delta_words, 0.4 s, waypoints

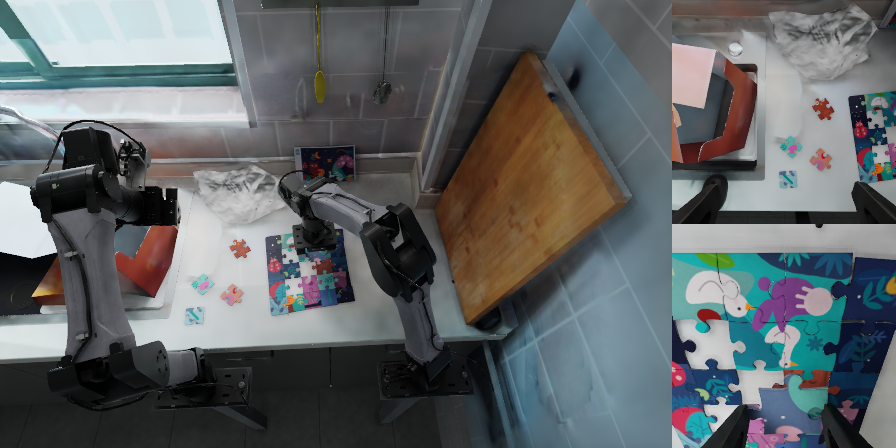R -48 865 473, -2 100 1, 99 2 16, 52. L -354 606 420, -4 87 49, 100 2 5, 92. Camera 919, 1 84 54, 100 -1 0

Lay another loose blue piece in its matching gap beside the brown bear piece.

R left 14 down 10 near 12 tipnear 1 cw 1 tipright 2 close 4 L right 0
